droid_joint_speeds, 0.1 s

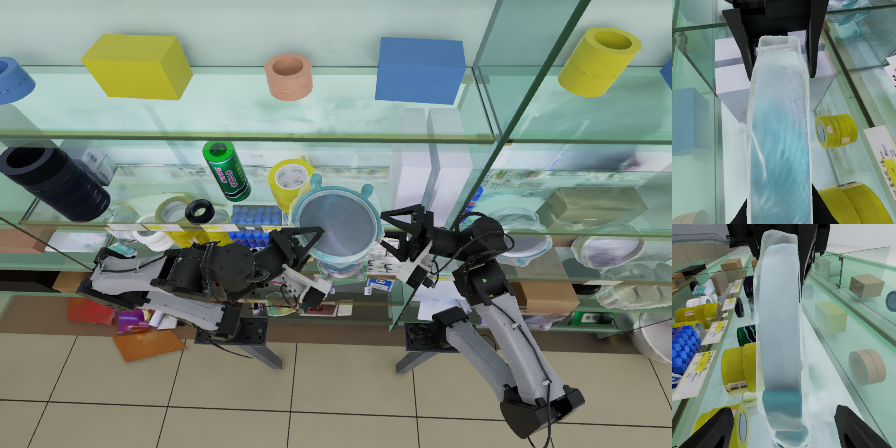R joints 22 35 46 1 -57 -74, 130 -100 416, 18 98 12, 10 -13 99, 71. L joints -96 56 78 -37 -45 85, 92 31 442, 63 -75 -18, -3 21 -98, 23. Camera -198 -26 971, 52 3 -86, 4 -100 -2

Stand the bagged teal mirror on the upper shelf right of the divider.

[0.43, 0.17, 0.05, 0.06, 0.44, -0.09, 0.23, 0.00, 0.00, -0.01, 0.01, 0.00, -0.02, 1.00]
